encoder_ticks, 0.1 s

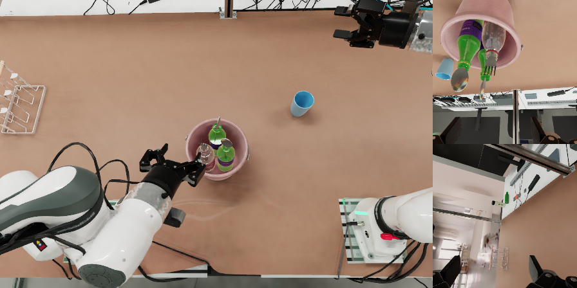R joints 19 -34 0 -146 89 139 -28, 462 -252 486, 46 84 -30, 6 -36 -93, 88. L joints -48 -57 -38 -160 22 139 101, 155 144 380, 76 -25 -60, 29 96 -4, 88. Camera -47 49 1027, 32 1 -95, -1 -100 -2
2264,1660,2046,385,3055,3629,1731,88,1500,1402,1610,222,2299,3628,3197,88

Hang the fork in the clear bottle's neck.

2264,1660,2046,385,3055,3629,1731,88,1472,1406,1639,230,2292,3596,3232,88
